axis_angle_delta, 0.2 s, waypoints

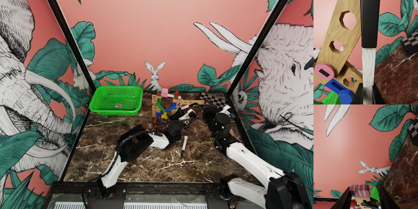R 379 -223 286, 100 4 -5, -4 -20 -98, 42. L 411 -97 191, 97 -23 3, -15 -74 -66, 13. Camera -122 54 879, 64 0 -77, 1 -100 1

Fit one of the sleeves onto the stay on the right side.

right position: -0.8 0.0 -0.3; rotation: -0.71 0.66 -0.25 0.7; gripper: 4.2
left position: 0.0 0.1 0.0; rotation: 0.94 -0.25 0.24 2.1; gripper: 0.0
